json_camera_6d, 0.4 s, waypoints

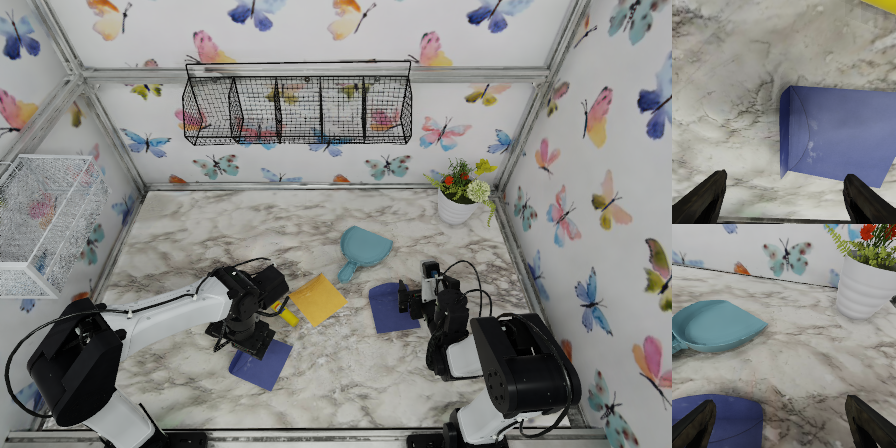R 208 138 920, -10 -52 85, 99 -16 2, 91. L -209 261 836, -18 58 80, 91 40 -9, 81. Camera 876, 0 -64 -77
{"right": {"position": [0.208, 0.138, 0.920], "rotation": [-0.129, -0.839, -0.528, 0.987, -0.162, 0.017], "gripper": 0.091}, "left": {"position": [-0.209, 0.261, 0.836], "rotation": [0.370, -0.709, 0.600, 0.911, 0.403, -0.086], "gripper": 0.081}}

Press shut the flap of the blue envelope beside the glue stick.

{"right": {"position": [0.198, 0.137, 0.919], "rotation": [-0.333, -0.836, -0.436, 0.920, -0.389, 0.042], "gripper": 0.091}, "left": {"position": [-0.208, 0.294, 0.876], "rotation": [0.379, -0.713, 0.589, 0.909, 0.405, -0.095], "gripper": 0.080}}
